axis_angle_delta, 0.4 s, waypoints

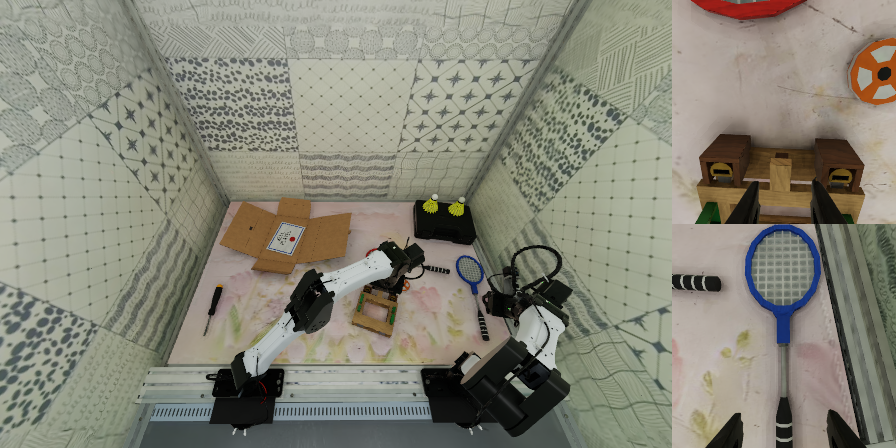R 210 -457 103, 56 -7 -83, -14 -99 -1, 52. L 268 -115 70, 14 -3 -99, -33 -95 -1, 31. Camera -94 53 859, 63 0 -77, 0 -100 0

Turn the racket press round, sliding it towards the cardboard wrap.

right gripper: 5.2
left position: -0.2 0.4 -3.1; rotation: 0.22 0.97 -0.09 5.2; gripper: 3.1
